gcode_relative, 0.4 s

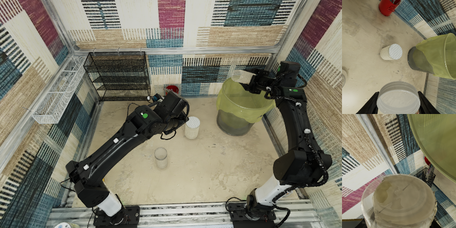R 482 -290 399, 82 47 -31, -47 26 -84, 53. L 289 21 343, 60 -34 -72, 26 -77 58, 55. Camera -120 56 885, 63 -1 -78, -3 -100 -1

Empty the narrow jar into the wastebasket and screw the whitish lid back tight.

T1 G91 G1 X10.9 Y-33.8 Z-0.6 A0.8 B-2.0 C-4.2 S11.8
T2 G91 G1 X0.1 Y-0.2 Z0.4 A0.0 B0.0 C0.0 S14.2
